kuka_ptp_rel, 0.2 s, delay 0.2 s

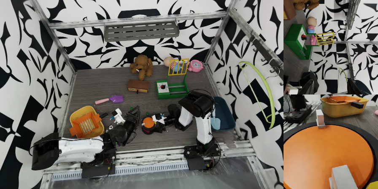R joints 33 116 20 68 -59 -27, 178 -15 37, -9 96 -26, 100 10 1, 66. L joints -78 55 15 40 -45 -90, 189 56 236, 86 -50 -1, 1 -1 100, 45. Camera -181 50 940, 56 -3 -83, -8 -100 -2

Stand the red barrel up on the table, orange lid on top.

R: PTP_REL {A1 0.08, A2 0.10, A3 0.12, A4 0.03, A5 -0.01, A6 0.05}
R: GRIP(25.0)
L: GRIP(45.2)
